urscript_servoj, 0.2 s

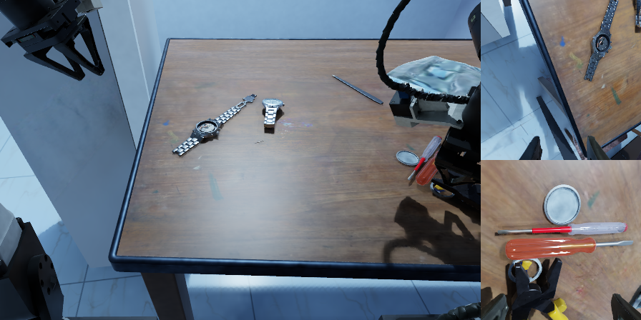R joints -8 72 39 -38 11 -63, 248 -295 60, 29 -22 -93, 75 -56 36, 87. L joints 17 103 89 -76 25 32, 338 258 150, 13 -40 -91, -28 -89 35, 39. Camera -107 37 377, 74 -1 -67, -1 -100 1
servoj([-0.1414, 1.2649, 0.6803, -0.6614, 0.1839, -1.1007]) # right
rq_move(17) # right
servoj([0.2939, 1.7892, 1.5495, -1.3219, 0.4339, 0.5554]) # left
rq_move(148) # left

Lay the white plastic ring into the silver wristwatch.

servoj([-0.1414, 1.2649, 0.6802, -0.6614, 0.1839, -1.0990]) # right
rq_move(15) # right
servoj([0.2947, 1.7909, 1.5483, -1.3193, 0.4489, 0.5486]) # left
rq_move(147) # left
